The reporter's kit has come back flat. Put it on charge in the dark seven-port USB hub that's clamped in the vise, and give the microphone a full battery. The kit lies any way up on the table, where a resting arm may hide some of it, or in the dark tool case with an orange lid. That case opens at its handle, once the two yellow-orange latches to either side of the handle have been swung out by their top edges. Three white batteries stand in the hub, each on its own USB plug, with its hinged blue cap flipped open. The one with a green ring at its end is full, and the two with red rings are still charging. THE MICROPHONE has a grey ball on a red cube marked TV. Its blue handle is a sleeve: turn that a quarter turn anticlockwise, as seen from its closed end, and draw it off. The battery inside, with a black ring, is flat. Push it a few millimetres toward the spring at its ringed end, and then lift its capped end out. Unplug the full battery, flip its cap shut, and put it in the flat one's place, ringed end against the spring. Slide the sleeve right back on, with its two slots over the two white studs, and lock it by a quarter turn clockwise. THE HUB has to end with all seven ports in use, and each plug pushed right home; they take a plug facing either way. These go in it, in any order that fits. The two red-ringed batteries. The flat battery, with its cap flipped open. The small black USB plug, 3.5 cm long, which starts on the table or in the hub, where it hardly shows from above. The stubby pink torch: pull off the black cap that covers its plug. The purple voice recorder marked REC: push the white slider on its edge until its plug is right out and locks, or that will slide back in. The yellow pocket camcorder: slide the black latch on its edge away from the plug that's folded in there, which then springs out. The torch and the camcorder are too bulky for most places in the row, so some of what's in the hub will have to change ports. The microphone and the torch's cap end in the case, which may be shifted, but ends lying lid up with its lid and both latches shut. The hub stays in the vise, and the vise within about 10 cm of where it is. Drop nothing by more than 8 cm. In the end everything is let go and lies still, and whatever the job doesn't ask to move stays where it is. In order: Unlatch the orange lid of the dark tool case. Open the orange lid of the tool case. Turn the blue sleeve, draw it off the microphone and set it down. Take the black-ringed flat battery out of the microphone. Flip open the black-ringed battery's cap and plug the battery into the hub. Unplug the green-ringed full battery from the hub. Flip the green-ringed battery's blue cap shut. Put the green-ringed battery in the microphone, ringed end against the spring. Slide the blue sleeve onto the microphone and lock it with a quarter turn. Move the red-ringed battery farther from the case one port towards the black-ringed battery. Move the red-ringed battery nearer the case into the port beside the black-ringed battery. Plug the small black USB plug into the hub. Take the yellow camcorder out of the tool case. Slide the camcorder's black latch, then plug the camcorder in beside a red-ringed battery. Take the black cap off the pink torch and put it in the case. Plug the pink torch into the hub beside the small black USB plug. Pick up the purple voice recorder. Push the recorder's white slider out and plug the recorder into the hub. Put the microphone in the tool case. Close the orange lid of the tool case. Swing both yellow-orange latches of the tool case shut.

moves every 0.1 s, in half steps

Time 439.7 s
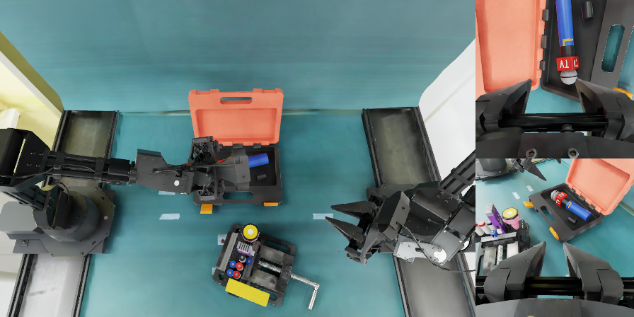C565 R550669294425543551556499583024 L484682337516582556512554417065

L494404599475482503500
L489408601471488503500
L489420597468496498500
L492436585470502494500
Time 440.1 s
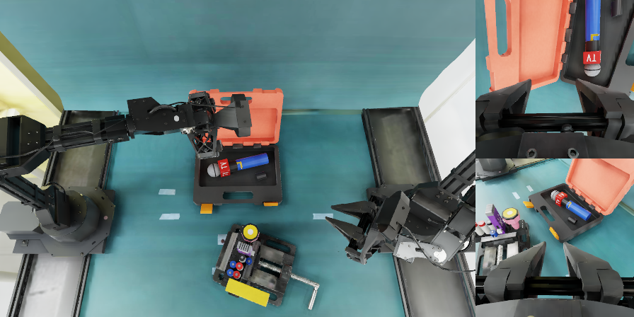C565 R550669294425543551556499583024 L481670353510590541513540409065

L496448574473504493500
L497458572475510488500
L498466570478514485500
L496468568481514484500
